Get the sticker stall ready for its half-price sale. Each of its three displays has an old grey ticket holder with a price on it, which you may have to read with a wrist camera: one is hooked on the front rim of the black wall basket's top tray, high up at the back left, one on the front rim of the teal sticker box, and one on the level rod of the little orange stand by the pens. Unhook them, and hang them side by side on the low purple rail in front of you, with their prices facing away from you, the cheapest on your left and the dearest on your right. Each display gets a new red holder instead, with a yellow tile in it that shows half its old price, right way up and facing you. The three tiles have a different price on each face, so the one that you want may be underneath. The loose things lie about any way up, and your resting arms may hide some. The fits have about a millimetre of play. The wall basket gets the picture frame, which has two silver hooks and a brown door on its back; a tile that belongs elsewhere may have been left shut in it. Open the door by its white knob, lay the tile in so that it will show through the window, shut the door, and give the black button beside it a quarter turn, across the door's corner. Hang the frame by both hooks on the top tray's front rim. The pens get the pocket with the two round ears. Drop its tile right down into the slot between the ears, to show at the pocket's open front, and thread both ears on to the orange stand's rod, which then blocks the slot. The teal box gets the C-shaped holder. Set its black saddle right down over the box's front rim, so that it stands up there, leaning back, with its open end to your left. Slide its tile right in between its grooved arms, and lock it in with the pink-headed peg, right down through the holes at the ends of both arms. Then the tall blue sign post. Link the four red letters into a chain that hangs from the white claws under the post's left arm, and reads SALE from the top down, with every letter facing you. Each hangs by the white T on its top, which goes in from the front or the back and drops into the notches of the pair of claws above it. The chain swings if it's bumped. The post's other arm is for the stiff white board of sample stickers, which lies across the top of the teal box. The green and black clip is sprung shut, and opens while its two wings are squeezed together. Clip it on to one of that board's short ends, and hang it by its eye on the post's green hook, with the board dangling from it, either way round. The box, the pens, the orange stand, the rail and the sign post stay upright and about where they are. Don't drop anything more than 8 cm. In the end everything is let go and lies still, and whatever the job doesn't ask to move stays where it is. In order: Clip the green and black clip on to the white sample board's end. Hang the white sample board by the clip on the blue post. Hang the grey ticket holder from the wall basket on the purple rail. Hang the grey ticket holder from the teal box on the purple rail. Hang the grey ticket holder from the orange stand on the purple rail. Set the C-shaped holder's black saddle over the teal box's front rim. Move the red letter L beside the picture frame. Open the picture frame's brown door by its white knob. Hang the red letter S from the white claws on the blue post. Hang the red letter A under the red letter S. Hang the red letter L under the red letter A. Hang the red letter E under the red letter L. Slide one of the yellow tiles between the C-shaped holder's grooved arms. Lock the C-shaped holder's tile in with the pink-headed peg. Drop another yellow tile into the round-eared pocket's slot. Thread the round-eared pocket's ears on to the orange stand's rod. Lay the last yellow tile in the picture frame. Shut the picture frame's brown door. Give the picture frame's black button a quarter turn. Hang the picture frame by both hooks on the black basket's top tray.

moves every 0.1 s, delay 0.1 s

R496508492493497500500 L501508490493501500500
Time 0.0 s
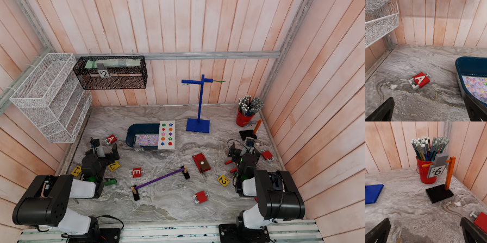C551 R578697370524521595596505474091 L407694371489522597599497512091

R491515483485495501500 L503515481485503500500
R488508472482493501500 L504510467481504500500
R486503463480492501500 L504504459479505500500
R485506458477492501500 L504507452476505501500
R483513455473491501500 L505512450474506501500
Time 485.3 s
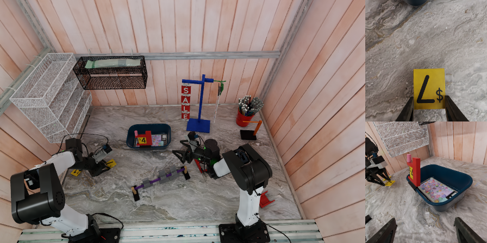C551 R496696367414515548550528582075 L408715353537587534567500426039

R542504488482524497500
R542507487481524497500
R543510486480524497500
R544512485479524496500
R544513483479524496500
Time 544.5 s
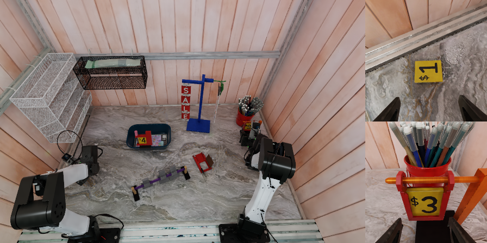C551 R594707399507524597600503492060 L374715345435571526539501592075

R499478491505499498500
R498481492505499498500
R497485490504499499500
R497486490503499499500
R498484490504499499500
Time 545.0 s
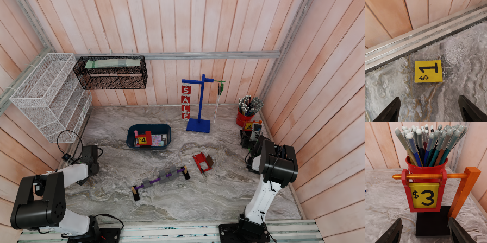C551 R593705395507524597600503492060 L374715345435571526539501592075

R498483490504499499500
R499485492504499499500
R499486495504499498500
R499486498504499498500
R498487498504499498500
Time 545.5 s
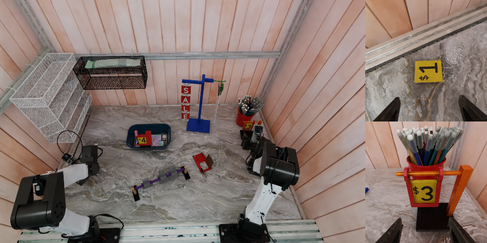C551 R594704393507523597600503492060 L374715345435571526539501592075

R498487498504499499500
R498487498504499499500
R499488499503499499500
R500491500
R500497500
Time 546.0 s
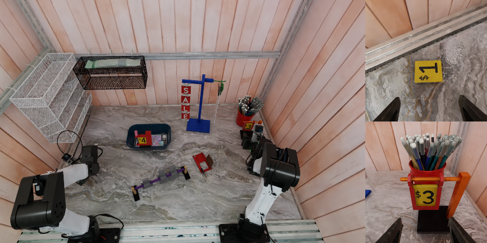C551 R593701393506520598600503493060 L374715345435571526539501592075

hold
R500503500
R500503500
R500503500
R500503500
R500502500
R500502500
R500503500
R500502500
R500502500
R500502500
R500502500
R500502500
R500502500
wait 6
L496503502
L493506503
L488511505
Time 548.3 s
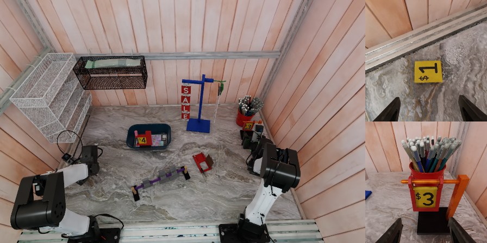C551 R593700393506520598600502494060 L374715346435571527538500592075

L487516505
L489518505
L491516505
L494512505
L495511504499501500500
